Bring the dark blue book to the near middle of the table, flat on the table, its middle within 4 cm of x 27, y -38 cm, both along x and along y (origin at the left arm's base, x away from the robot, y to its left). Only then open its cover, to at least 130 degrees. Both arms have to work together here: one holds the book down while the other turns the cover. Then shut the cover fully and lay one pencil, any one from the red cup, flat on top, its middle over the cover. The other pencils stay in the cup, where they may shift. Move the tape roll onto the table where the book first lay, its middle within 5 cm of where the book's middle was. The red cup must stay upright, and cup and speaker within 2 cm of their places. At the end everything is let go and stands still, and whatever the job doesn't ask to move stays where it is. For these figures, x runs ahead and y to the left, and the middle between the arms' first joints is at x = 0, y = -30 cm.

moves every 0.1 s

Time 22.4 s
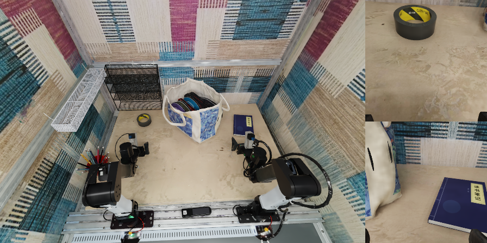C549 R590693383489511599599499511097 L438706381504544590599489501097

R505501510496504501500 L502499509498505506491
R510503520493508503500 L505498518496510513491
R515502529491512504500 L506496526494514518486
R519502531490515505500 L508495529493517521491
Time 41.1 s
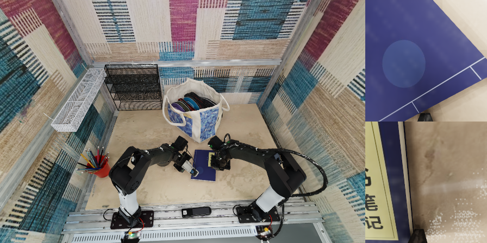C549 R553720344494600502598506481000 L517720347554584501437541433000

R471484495498498506500 L503506503501498502500
R470476495498498509500 L503506503501498502500
R469470497499498511500 L503506503501498502500
R468468498500498513500 L503506503501498502500
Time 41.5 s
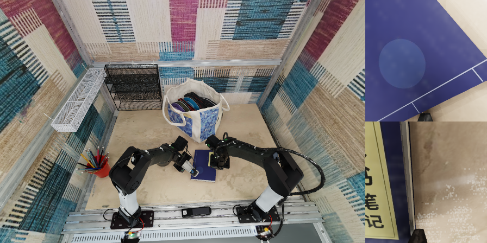C549 R553716343500600499598500480000 L517720347554584501438540433000

R468467498501497513500 L503506503
R468465498501497514500 L503506503
R468463499502497514500 L503506503
R467462499502497515500 L503506503
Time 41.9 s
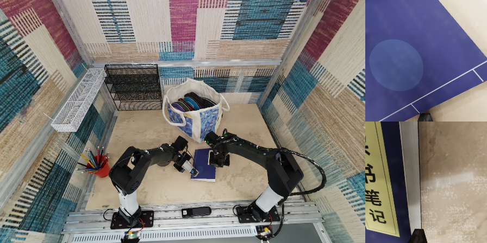C549 R551709344501600499598499480000 L517720347554584501438540433000

R468462498502497515500 L503506503
R482472495501497514500 L498492503
R497482492501497513500 L492478503
R509491489500497512500 L488467503502498501500
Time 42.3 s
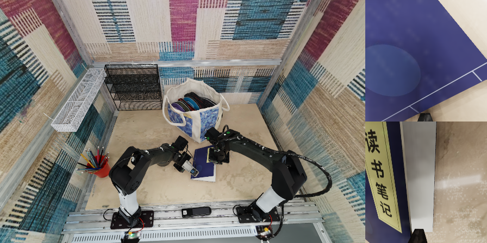C549 R549702345493600502598508481000 L516719347553585500438539432000

R517496487499497513514 L490462492502492498500
R520499486499496515509 L494461481503487494500
R513498487500495519517 L496470470502481491500
R506496488502494523509 L500480463500477490500
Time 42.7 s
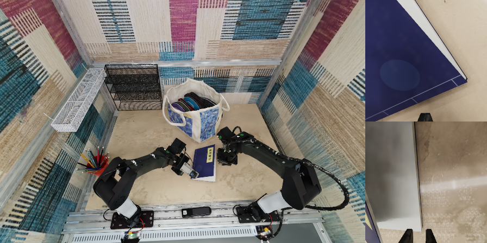C549 R556703344480598504595520478017 L515710338557582507446543428000

R499495490503493526517 L504483467501474489500
R497495490504493528512 L507480473502471487500
R495494491504492529518 L510479481503469486500
R494493491505492529512 L512480485504468485500
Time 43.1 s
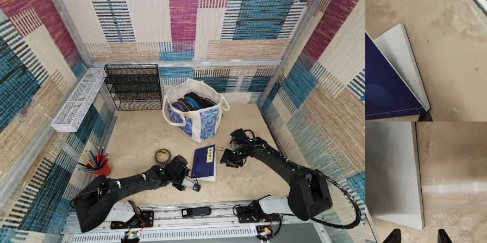C549 R560703344459591507588541477039 L517708323561577519465547419000

R493492492506492529517 L516484494505467484500
R493491491506492530512 L518487500505466484500
R490490491506491523506 L523489509507465483500
R488490491505491517500 L528490514508465482500
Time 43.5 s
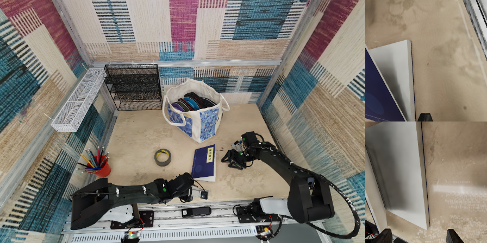C549 R562703345442581511578559478053 L524709316562571535489552415000

R486490490504491511500 L528493518508467483500
R489492489503493509500 L524492520508469483500
R491494489502494507500 L522485521508473483500
R492495489501495506500 L518478520507479484500
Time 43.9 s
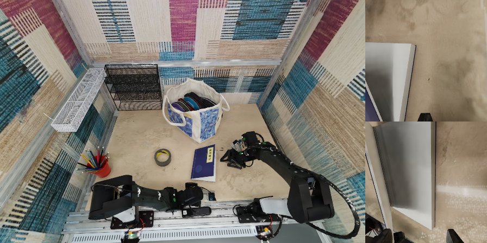C549 R560702346438578511576562482053 L530714316556565552510556418000

R492495488501495506500 L518476518506482485500
R492496488500496506500 L517478516506485486500
R493496488500496506500 L516483513505486489500
R493496488500496506500 L514485511505487490500
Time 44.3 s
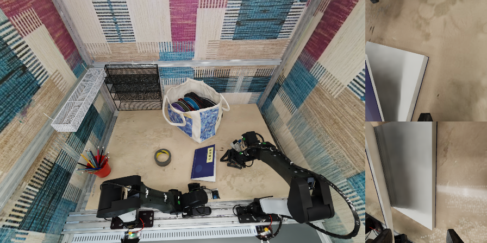C549 R560702346438578511576563482053 L534713318554560559522558421000

R493496488500496505500 L513484511505488490500
R492496488500496505500 L513484511505488490500
R493496488500496505500 L512486511505489491500
R493496488500496505500 L509485511504490492500
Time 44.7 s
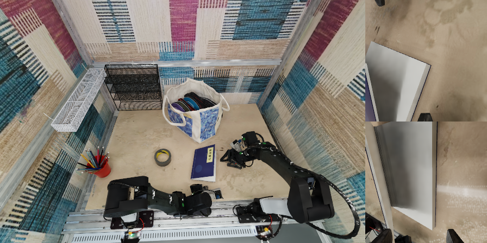C549 R560702346438578511576563482053 L536713318552556564529558424000

R493496488500496505500 L506485510504492493500
R493496488500496505500 L504484510503494493500
R493496488500496505500 L504485509503495494500
R493496488500496505500 L504486509503495495500
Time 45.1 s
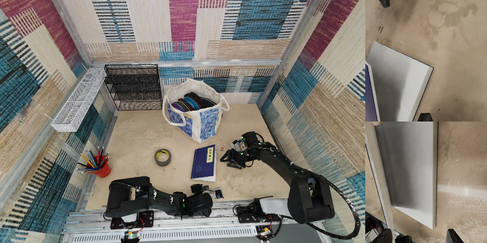C549 R560701345437577511575564483053 L537713318552555565532558425000

R494497490500496505500 L504487509503495495500
R495498492500497504500 L504487508503496495500
R497499495500498502500 L504487508503496496500
R498500496 L504487508503496496500
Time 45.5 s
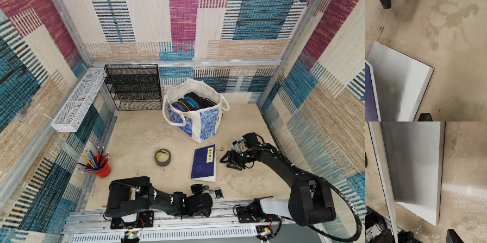C549 R559701343435575510574566484053 L537713319552555566533558425000

R499499497 L504487508503496496500
R499500497 L504487508503496496500
R498500497 L504487508503496496500
R498500497 L503487508503496496500
R499500497 L504487508503496496500
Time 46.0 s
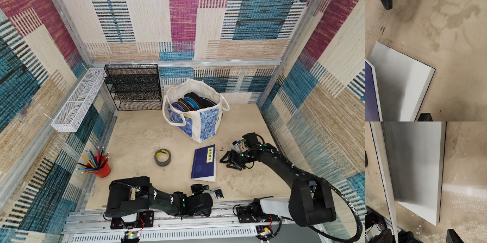C549 R559701343435575510574566485053 L537712319552554566533558426000

R499500498 L503489507503496496500
R499500498 L503490507502497496500
R499500498 L502491506502497497500
R499500498 L502491506502497497500
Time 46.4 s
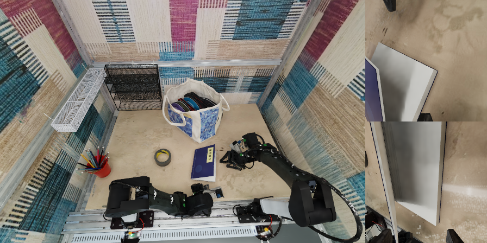C549 R559701343434575510573566485053 L537711319552553567534559427000

R499500498 L502492506502497497500
R499500498 L502492506502497497500
R499500498 L502492506502497497500
R499501498 L502492506502497497500
L502492505502497497500
L502493505501498497500
L502495504
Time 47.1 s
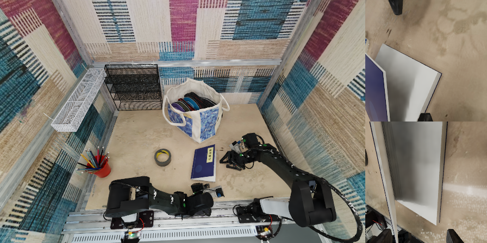C549 R559701343434575509573566485053 L538710320552552568536559428000

L501496503
L501497502
L501497501
L501497501
L501497501
L500497502
L500497502
L500497502
L501497502
L501497502
L501497501
R487499506 L505502512
R474498513500499500500 L509507522500498499500
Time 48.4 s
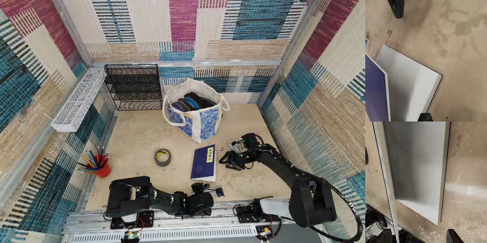C549 R556701342434575508573567487053 L538710321552551569538559428000

R468502516 L510513529
R470506521 L509515529
R474507522501505499500 L508514521500503500500
R475506522502506499500 L509513515500504499500
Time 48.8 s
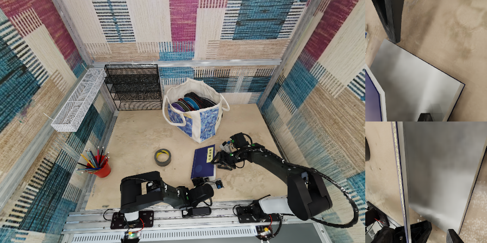C549 R546703343433574503573567488053 L539716330548552571540559430000

R476503521502506499500 L509511509500505499500
R477501521503506499500 L508511506500504499500
R481488521503506498500 L504512503500504501500
R485477520503506498500 L501513501499503502500
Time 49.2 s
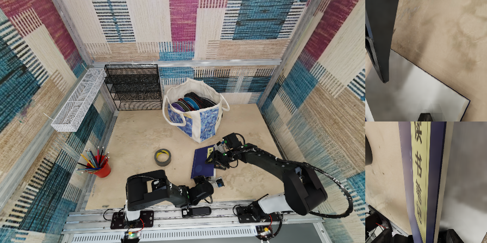C549 R539703345433574504573567488053 L542717333551548571542558430000

R484471520503506497500 L498513499499503504500
R483474515501505495500 L496513499498503505500
R476479513499505490500 L495513499498503505500
R470483513498505487500 L495513499498503505500
